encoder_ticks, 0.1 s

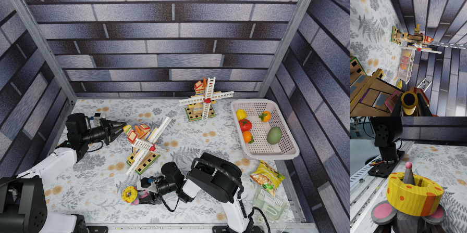R joints 54 116 35 60 -49 -15, 134 96 46, -26 94 -24, 97 26 -3, 42. L joints -2 82 47 12 52 -75, 378 161 205, 54 -80 -25, 20 -17 97, 18. Camera -120 -59 874, 64 0 -77, 0 -100 0
2663,3365,2442,2729,1487,1876,42,2030,2982,2579,2186,2637,1195,18

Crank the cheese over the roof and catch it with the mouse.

2663,3373,2452,2746,1467,1881,0,2030,2982,2579,2187,2637,1195,0
